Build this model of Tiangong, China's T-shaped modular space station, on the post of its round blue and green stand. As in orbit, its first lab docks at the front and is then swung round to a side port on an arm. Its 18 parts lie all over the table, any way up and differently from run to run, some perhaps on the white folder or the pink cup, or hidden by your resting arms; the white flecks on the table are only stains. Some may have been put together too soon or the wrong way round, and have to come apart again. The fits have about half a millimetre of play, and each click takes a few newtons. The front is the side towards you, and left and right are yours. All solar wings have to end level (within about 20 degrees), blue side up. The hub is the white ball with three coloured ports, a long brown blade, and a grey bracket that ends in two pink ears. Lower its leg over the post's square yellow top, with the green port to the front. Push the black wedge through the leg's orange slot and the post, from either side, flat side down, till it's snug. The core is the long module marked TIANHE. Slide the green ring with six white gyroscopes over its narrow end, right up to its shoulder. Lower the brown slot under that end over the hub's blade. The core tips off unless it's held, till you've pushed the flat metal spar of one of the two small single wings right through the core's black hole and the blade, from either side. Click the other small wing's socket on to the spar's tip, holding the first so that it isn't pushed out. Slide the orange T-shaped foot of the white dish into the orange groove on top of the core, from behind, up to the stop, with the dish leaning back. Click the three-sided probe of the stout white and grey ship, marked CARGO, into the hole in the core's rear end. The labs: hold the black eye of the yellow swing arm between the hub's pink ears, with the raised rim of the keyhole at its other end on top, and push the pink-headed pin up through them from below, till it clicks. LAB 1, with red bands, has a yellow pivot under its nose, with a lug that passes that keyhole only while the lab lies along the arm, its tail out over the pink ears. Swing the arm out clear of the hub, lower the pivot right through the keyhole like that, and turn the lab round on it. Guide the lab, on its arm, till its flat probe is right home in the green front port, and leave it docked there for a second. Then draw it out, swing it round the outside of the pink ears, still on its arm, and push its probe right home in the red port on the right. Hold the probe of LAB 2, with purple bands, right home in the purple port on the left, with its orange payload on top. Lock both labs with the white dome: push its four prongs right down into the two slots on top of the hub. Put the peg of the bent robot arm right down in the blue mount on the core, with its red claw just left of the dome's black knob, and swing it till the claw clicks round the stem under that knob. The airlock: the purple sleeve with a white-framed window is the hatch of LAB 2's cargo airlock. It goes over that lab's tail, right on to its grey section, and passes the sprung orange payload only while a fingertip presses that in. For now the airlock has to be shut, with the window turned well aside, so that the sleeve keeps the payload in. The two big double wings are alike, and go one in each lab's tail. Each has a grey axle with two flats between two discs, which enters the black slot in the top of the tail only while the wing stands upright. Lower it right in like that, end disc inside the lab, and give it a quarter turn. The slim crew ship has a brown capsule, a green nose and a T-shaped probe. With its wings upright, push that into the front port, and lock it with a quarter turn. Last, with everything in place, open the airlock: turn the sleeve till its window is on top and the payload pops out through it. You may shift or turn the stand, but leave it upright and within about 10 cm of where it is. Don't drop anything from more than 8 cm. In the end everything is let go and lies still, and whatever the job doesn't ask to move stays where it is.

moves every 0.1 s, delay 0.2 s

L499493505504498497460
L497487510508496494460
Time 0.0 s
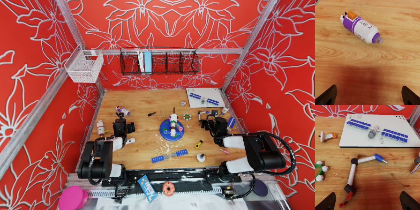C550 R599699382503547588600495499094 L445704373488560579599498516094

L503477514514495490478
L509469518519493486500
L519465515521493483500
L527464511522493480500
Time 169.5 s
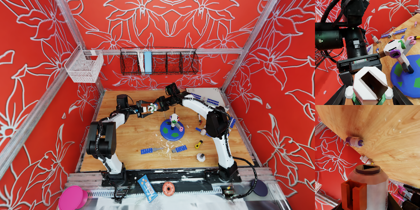C550 R497678392418558505537558427048 L495663379598509520509565425066

R483491475499489505490 L505517514498492505490
R483491475499489505490 L505517514498492505490
R483491475499489505490 L505517514498492505490
R483491475499489505490 L505517514498492505490
R483491475499489505490 L505517514498492505490
R485493479499491504490 L504514513498493504490
R488494482499492503490 L503512511499494504490
R490495486499494503490 L502510509499495503490
R492496488499495502490 L502509508499496503490
R492496489499495502490 L502508507499496503490
R494497491499496502490 L501507506499496502490
R495498494499497501490 L501505506499497502490
R496498495 L501505505499497502490
R497499497500498501490 L500504504
R498500498500499500490 L500502503500498501490
R498500498 L500503503
R498500498 L500503503
R498500498 L500503503
R498500498 L500503503
R498500498 L500503503
R498500498 L500503503
R498500498 L500503503
R498500498 L500503503
R498500498 L500503503500498501514
R498500498 L500503503500498501512
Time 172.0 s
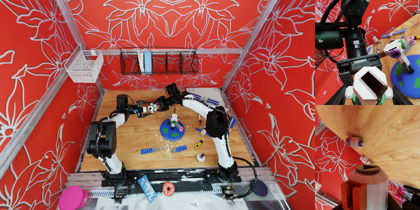C550 R497678392419558505536558427048 L496663380598509519509565425066

R498500498 L500503503500498501511
R506502506 L500503502
R511505510499504498490 L500502503
R511505510499504498490 L500502503
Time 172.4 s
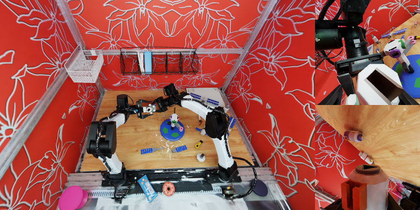C550 R494677389417556502538560429048 L496663380598509519509565425077

R510505509499504498490 L500502503
R509505508499503498490 L500501501
R507505506499503498490 L499501500
R505504505
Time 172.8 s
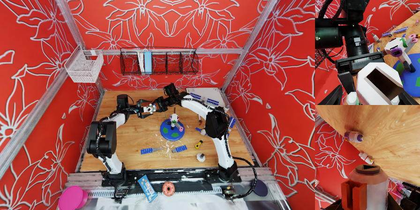C550 R494677389417556502538559429048 L496664380597510521510566425077

R505504504
R504503504
R504503504
R502503503
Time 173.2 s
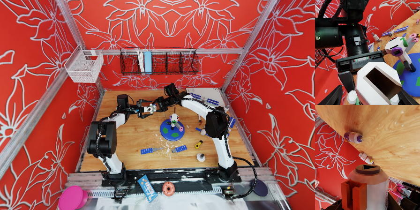C550 R495677390417556502538559429048 L496664381597510521510566425077

R501502503 L501500498
R500501502 L501500498
R499500502
hold
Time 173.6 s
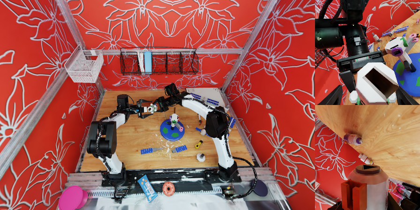C550 R496678390418557503538558428048 L496664381597510521510566425077

hold
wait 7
L492500498
L484500498
L477499496
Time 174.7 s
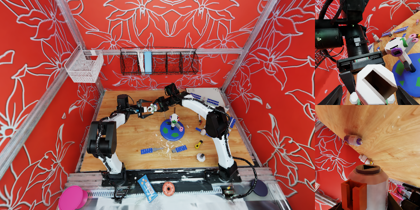C550 R496678390419558504538558427048 L496664380597510521510566425077

L471497495
R505494505505499498490 L473492492498498501500
R511489509509499496490 L476490489497497501500
R520482515515498492490 L478488483492494501500
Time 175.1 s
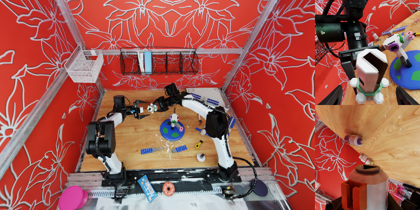C550 R496677391418558504537558428048 L489665380597510522511564424077

R529479519518497488490 L479486480489491501500
R535480519520497485490 L478486479486487501500
R538484517520496482490 L478491478482484501500
R540494512518495480490 L477498479477482501500
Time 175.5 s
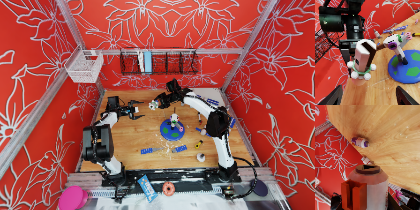C550 R500670396420559512541567438048 L482661376595512528515561422077

R541497509517494478490 L477501481475480501500
R542500509517493478490 L476503482474480501500
R543502509517492477490 L476504480473479501500
R544505508516492476490 L476505480472479501500
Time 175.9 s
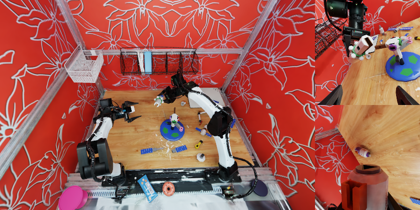C550 R510664402429566522552572454048 L476656370590517540527550418077

R544506506515491476490 L476506479472479501500
R545508505514491476490 L476505479473479501500
R544507503514490476490 L476502480475480501500
R534503500511492481490 L482500486481485501500
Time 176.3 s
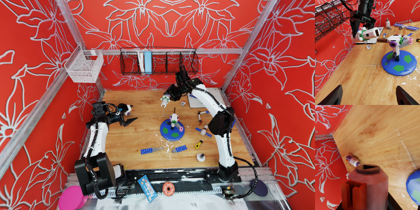C550 R521665407440574530568567470048 L469655364581527552543532416077

R530503497509493483490 L483498486483486501500
R527503494507493485490 L485500486483487501500
R526504493506494487490 L484498486484487502500
R522503494504496490490 L488497489488490502500
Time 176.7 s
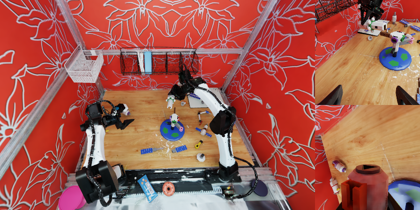C550 R529667409450580534580558482048 L464654360573536558555517419077

R518503495503497492490 L489498489490491502500
R513501497503498494490 L490500490491492501500
R510502496503498495490 L490498490491492502500
R510502496503499496490 L490496491492492502500
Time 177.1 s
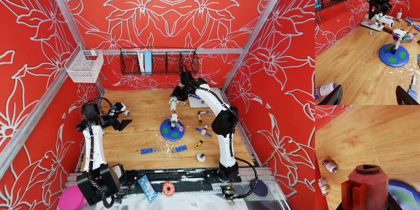C550 R534670409455582534585552487048 L461654357568542559562509422077

R509501496503499496490 L490495490492492502500
R509500497504499497490 L490496490492492502500
R508497498504499497490 L492498491494494502500
R508495498503499498490 L495498494496495502500
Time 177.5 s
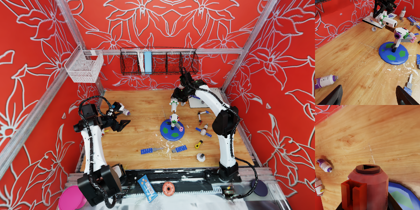C550 R535673408457584534586549488048 L458653355565547560567504426077

R507493499503500498490 L496499495497496502500
R507493498502500498490 L497498496498497502500
R507493497 L497498497499498502500
R507494497 L497498497
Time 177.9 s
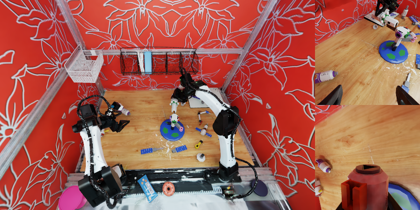C550 R535674408457583535586549489048 L458653354563549561569501427077

R506494497 L497498498
R505497497 L498498499
R503501497
R502505497
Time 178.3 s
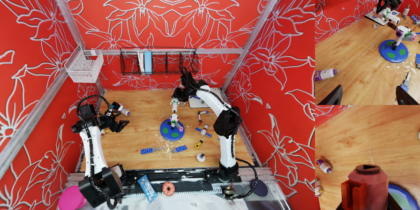C550 R536671409457583537587549491048 L457653353562550561570501428077

R501506497
R501505498
R500503499
R500503500
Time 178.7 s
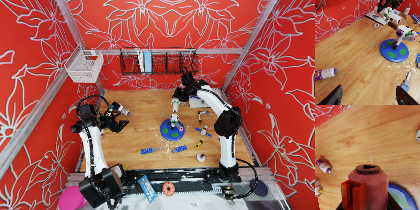C550 R537671408458583537587548491048 L457652353561550561570502429077

R499502500
R499502500
R499502500
R499502501
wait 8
R499504500
R498507499500499502490
R498507499
R498505499
